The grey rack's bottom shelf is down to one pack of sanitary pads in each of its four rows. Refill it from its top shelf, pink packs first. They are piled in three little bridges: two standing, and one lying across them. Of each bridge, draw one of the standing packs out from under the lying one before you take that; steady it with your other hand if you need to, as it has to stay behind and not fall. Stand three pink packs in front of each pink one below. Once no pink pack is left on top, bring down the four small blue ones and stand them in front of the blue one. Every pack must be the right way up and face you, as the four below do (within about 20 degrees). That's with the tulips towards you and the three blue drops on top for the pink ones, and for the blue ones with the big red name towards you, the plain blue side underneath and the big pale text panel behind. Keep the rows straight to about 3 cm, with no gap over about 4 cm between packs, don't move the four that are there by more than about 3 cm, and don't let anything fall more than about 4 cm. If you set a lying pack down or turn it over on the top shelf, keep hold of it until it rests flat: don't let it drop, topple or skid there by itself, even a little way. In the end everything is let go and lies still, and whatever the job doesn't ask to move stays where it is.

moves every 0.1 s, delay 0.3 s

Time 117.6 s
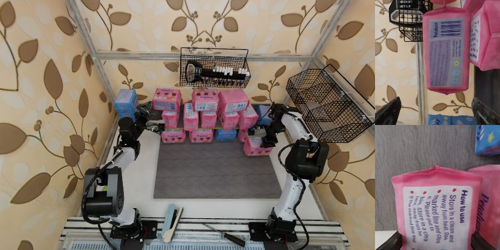C549 R600696384477597504502497600066 L456649406539495592497600507092

R493507497496499505490 L495515506492498496500
R495504496497499504490 L496513505493498496500
R497501496498500502490 L497509503495498496500
R498499497 L497504502497499497500
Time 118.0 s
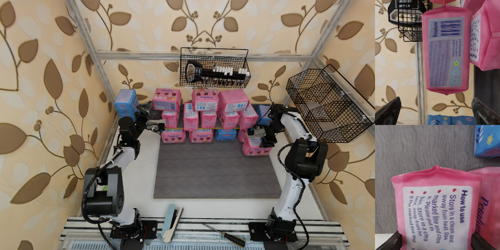C549 R599698385474597503502498600066 L456650406539496592497600505092

R500499498 L498500501
hold
hold
hold
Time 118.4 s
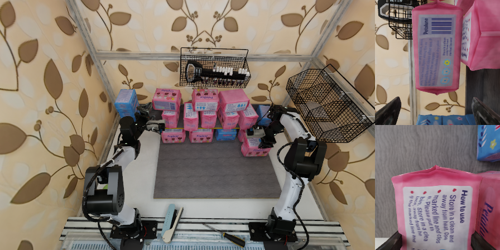C549 R598698384472596501501499600066 L456653407538500593500600500092

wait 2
L500500504
L501501507
L501501509500499501500
L502500509
L504498508
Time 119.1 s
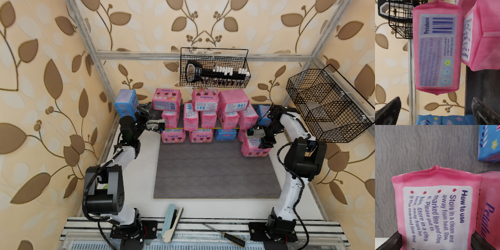C549 R598698384472596500501500600066 L456653408538501593501600499092

L504499509
L504502507
L505503504
L505503501
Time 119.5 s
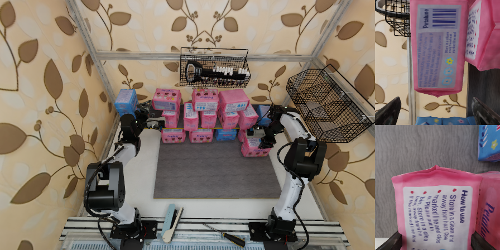C549 R598698384472596500501500600066 L455653411536500593501600499092

L505501500
L505501500
L504501500
L502501500
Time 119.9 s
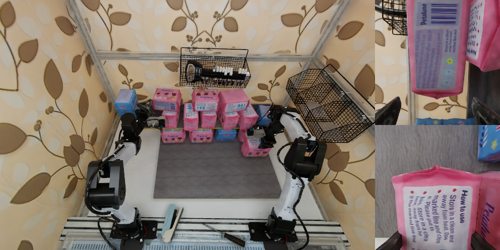C549 R598698384472596500501500600066 L455653412536501593501600499092

hold
hold
hold
hold
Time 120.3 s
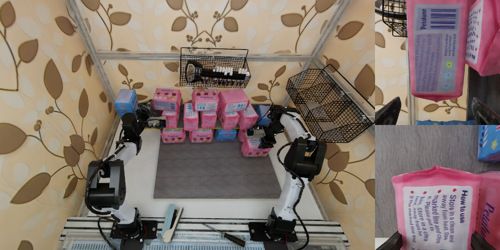C549 R598698384472596500501500600066 L456653412536501593501600499092

hold
R500502500500500500528 L503500505
R500504500500500500528 L506500511
R500504500500500500524 L509500516
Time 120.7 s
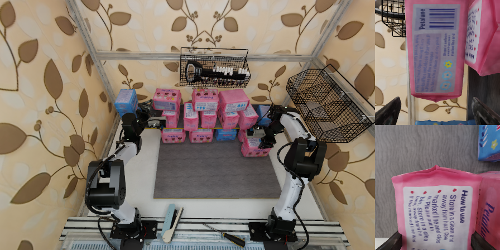C549 R598698384472596500501500600066 L456654412536501593500600499092

R500504500 L509501518
R500504500 L508501518500499501500
R500504500 L507501518
R500501499 L505500515
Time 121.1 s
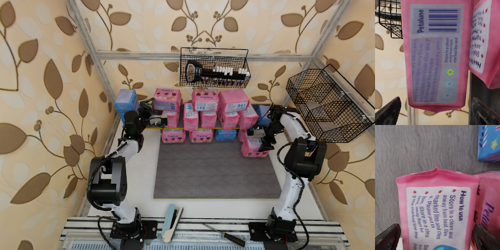C549 R598698384472596500501500600092 L458653416537501593500600499092

R500498498 L504501512
R500495497 L501501507
R500491498 L500500503
R500487498 L499500500500500500460
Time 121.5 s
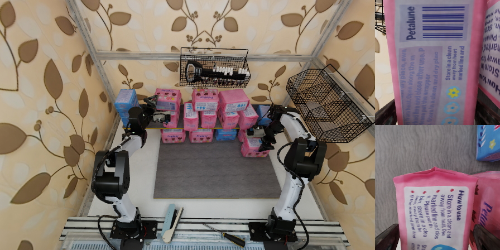C549 R598698384472596501501499600092 L461654422537501593499600499092

R500484498 L499500500500500500460
R499483494498500501500 L500500500500500500460
R498482491496500503500 L499501500500500500460
R494480485495502507500 L500501500500500500460
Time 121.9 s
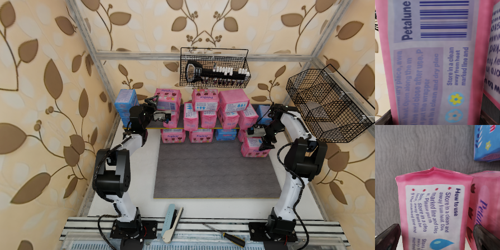C549 R598696385472596502501498600092 L461654423536501593499600500070

R490479481494504511500 L500500499500500500460
R484482478493506514500 L500497499500500500460
R480481480494508515500 L500494498
R479480482496508514500 L500492497
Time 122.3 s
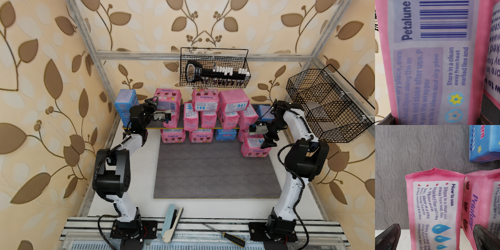C549 R598691383469595501503500600092 L461654423536501593499600499066

R479483484496507513500 L500489494
R482486487496506512500 L500487492
R484489490496505510500 L500485490
R485491491496505510500 L500483488
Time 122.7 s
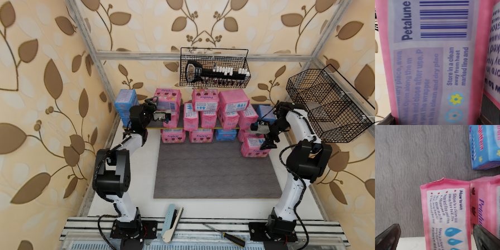C549 R595687380460592500509504599092 L461654423536501593499600499066

R485491491496505509500 L500481488
R485490490497504509500 L500480487
R487490491498503508500 L500480488
R489490492498502506500 L500481489504500499490
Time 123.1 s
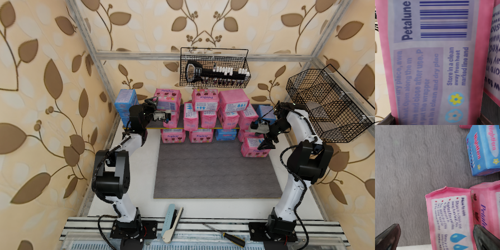C549 R592686379454589500514507599092 L461653422536503593499600497066

R491492494499501505500 L500481491504500499490
R493493494499501504500 L500481491505501499490
R493493494499501504500 L500481491505501499490
R493493494499500504500 L500481491505500499490
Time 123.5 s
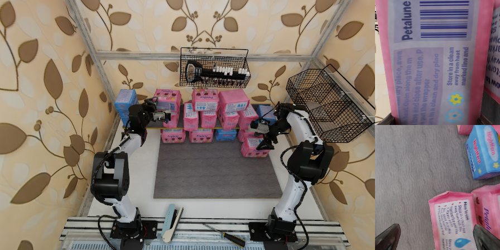C549 R590685378450587500517509598092 L461653421536505593498600495066

R494494495499500503500 L499482492505500499490
R496496496 L500485495504500499490
R497498497 L500491498
R499500498 L500497500
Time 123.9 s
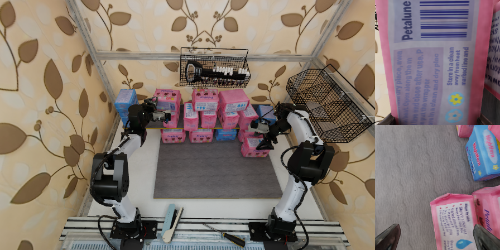C549 R589684377449586500517510598092 L461651420536504593498600496066

hold
hold
hold
hold
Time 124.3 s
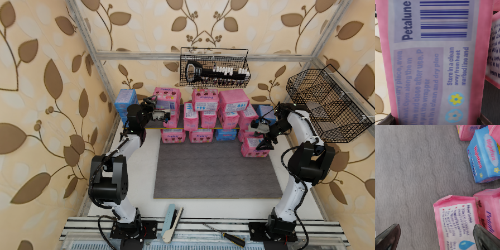C549 R589683376447585500517511598092 L461648419536502593499600498066

hold
hold
L500502501
L500502501
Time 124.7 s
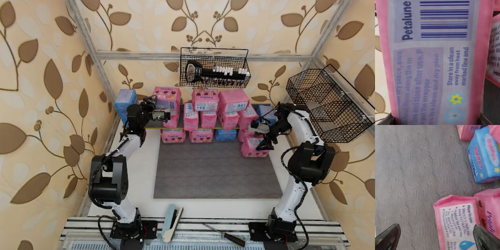C549 R588683376447585500517511598092 L461648419536501593499600499066

L500502501
R492497500498503504500 L500501496
R483493499496507509500 L500501492
R474488498493511514500 L501499486
R467484498491513518500 L501492481501501500490
R463481499490513520500 L504485477504502500490
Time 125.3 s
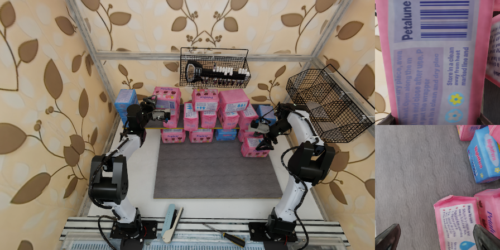C549 R588683376446584500519512597092 L461648419536501593499600499066

R463479499489514522500 L506483475505503500490
R463478500487514522500 L509486474506504500490
R464477501487514523500 L512488474506506500490
R464475502488513523500 L514489474507507501490
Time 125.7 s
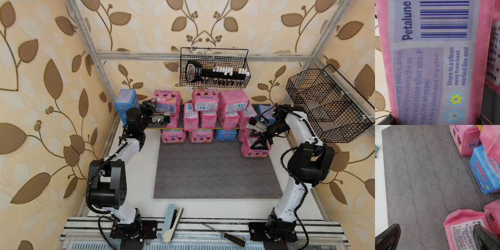C549 R580680375434575499527525593092 L461649413536502593499600499066

R464475502488513523500 L515488475508507501490
R465474504488513523500 L516488474508507501490
R465473505488513524500 L517489474509507501490
R466473506489512524500 L517490474509508502490
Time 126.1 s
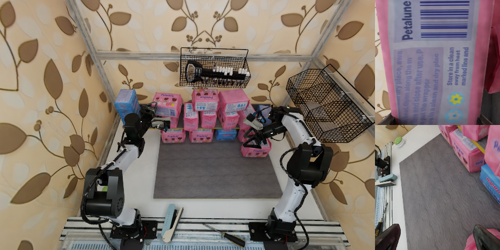C549 R570675373420560499532544584092 L463648406540498592500600502066

R466473507489512524500 L516490475509508502490
R467471508490512524500 L516491476510508502490
R467470509490511524500 L517491475510508503490
R468467512491511525500 L518492476511508503490
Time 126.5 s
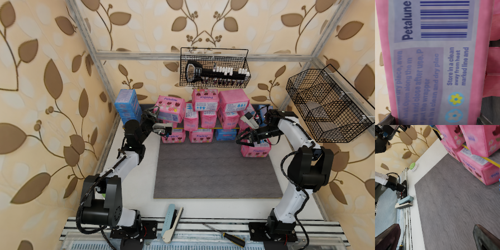C549 R559669372410543502532562571092 L468647398546493588500600508066

R469465515493510525500 L519492476511508503490
R469463517493509526500 L520493477512508503490
R466460515493509528500 L520496478512508504490
R462456512492509529500 L520498480512508505490
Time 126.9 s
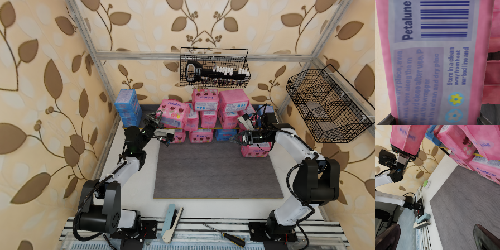C549 R550665369404526509527579556092 L473646391553487584500599515066

R459451507493509530500 L518499483512507505490
R461448504495509529500 L515499487510506505490
R463448504498509527500 L513501490509505504490
R467450505500510525500 L511505494507504504490
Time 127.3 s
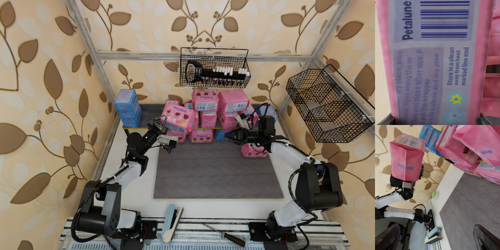C549 R544664373402514514519588544092 L478646385561480577500597524066

R473454506502509522500 L511509496505503504490
R481462509503508518500 L510511498503502504490
R491472513505508513500 L508510499502502504490
R495480515505508509500 L507510500502502504490
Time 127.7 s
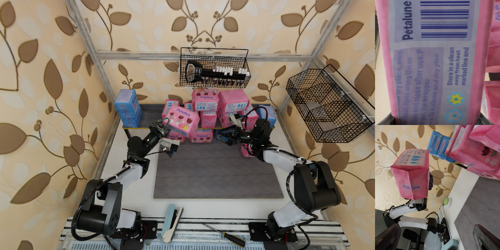C549 R534658372401501516507593536092 L482644381565474571500594534066

R494486514506507506500 L507512501502502504490
R491488513506506505500 L508513500501502504490
R492489513507506504500 L509513500501502504490
R495488514508506504500 L507511501500501503490
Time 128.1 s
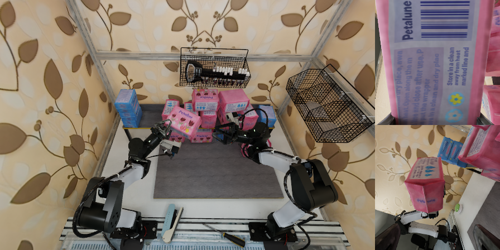C549 R530653372402492518499594533092 L484645380568472568500592538066

R498487514508506504500 L504510503
R499487514508506504500 L502511504
R499487513509506504500 L502511504498499502490
R499486513509506503500 L502512505498499502490
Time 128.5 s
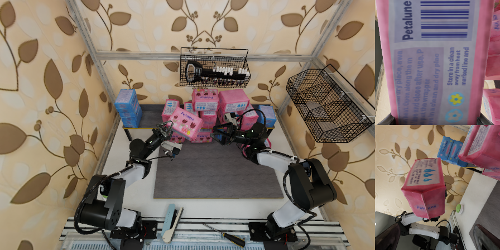C549 R528653372402492518498595532092 L486645379570471566499591541066

R499487510508505503500 L502511504498499502490
R499487506508503503500 L501507503
R500491502507502502500 L500502501
R500495501504501501500
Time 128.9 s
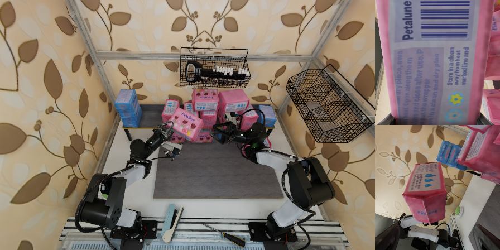C549 R528652374403491522499594533092 L486647379570473566498592540066

R500498499 L499500502
L499500502
L499500502
hold
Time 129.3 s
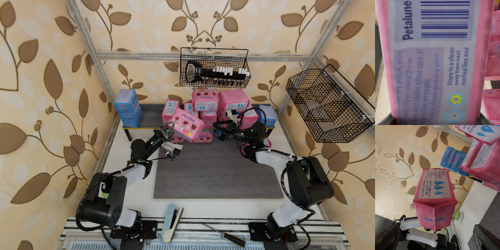C549 R528650375404488523498593538092 L487648379571473566497591540066

hold
hold
hold
hold
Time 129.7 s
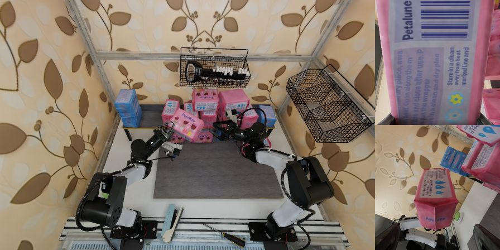C549 R528650375404488523498592539092 L486648379570473566497592540066

hold
hold
hold
R497499499501500499500
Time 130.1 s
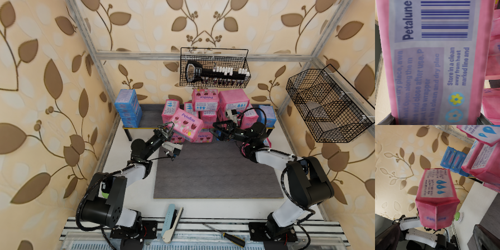C549 R528650375404488523498592539092 L486648380570474566497592539066

R493497498
R494497498
R494495500501502500500
R495493502502503500500
R495492502502503500500
R494491502
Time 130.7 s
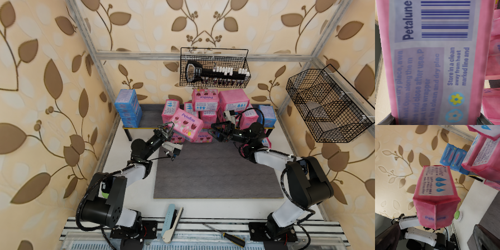C549 R525651374403489522498592539092 L486648380570474566497592539066

R494491503
R494491504
R497492504
R499494503
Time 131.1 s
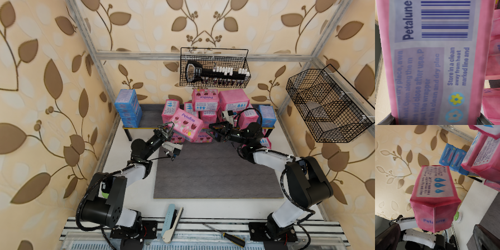C549 R523651374403489523499592539092 L486648380570474566497592539066

R501496503
R501497503
R501496502
R501496502
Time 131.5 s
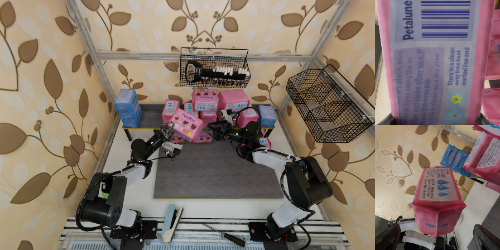C549 R522650375403489523499592540092 L486648380570474566497592539066

R500496502
R500496501
R500497500
hold
hold
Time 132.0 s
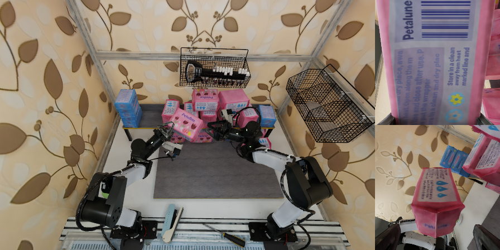C549 R522649375404489524499592540092 L486648380570474566497592540066

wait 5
R499499501
R497499503500499501500
R495499504
R494500505
R495504505
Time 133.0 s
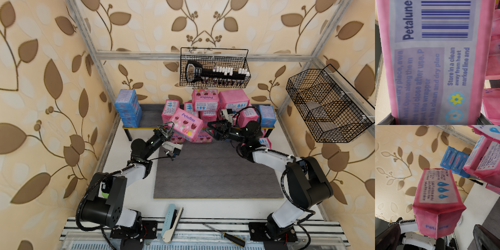C549 R522649375404489524499591540092 L486648380570474566497592539066

R497508506
R498510506497499500500
R498510506496499500500
R498511506496499500500
